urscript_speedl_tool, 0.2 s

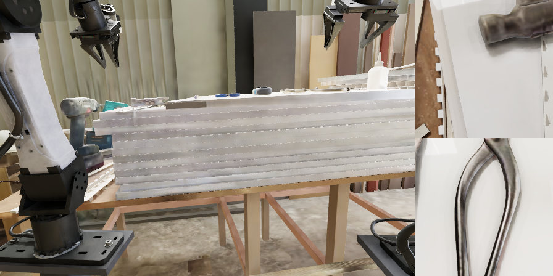R 330 -99 552, -3 79 62, 100 1 3, 82. L -253 -93 611, 5 84 54, 99 1 -10, 29. Camera 253, -1 20 98, 100 5 0

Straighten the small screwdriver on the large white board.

speedl(in_tool([0.000, 0.000, 0.000, 0.00, 0.00, 0.00]), a=5) # right
rq_move(27) # right
speedl(in_tool([0.000, -0.003, 0.000, -0.02, 0.01, 0.01]), a=5) # left
rq_move(171) # left
